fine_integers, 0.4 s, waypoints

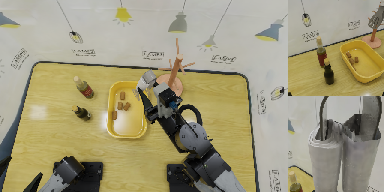R 245 -43 347, 83 56 1, 56 -83 -2, 41. L 26 268 326, 87 -39 -29, -42 -91 -4, 92. Camera 64 -39 840, 30 1 -95, 2 -100 0
24469,-4260,34685,-18723,-5486,-18745,4130,2640,26797,32621,22984,-5363,17154,9210

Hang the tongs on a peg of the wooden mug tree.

25323,-14952,36864,-22473,-2661,-19536,3894,2653,26784,32635,22975,-5371,17163,9220
